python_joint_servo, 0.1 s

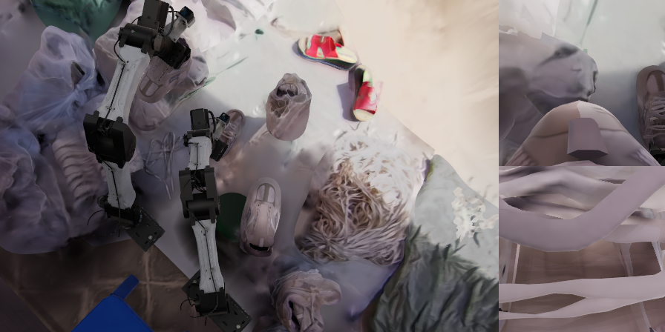R joints 50 161 113 -35 8 39, 344 196 76, 19 1 -98, 18 -98 2, 68. L joints 29 119 115 -66 10 23, 435 391 420, 38 2 -92, 7 -100 1, 66. Camera 178 -137 1647, 13 12 -98, 70 -72 0
right.servo_j([0.875, 2.814, 1.977, -0.605, 0.140, 0.678])
right.gripper.move(0.068)
left.servo_j([0.513, 2.079, 2.012, -1.145, 0.177, 0.404])
left.gripper.move(0.066)

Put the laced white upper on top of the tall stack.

right.servo_j([0.896, 2.584, 1.865, -0.676, 0.171, 0.712])
right.gripper.move(0.027)
left.gripper.move(0.026)
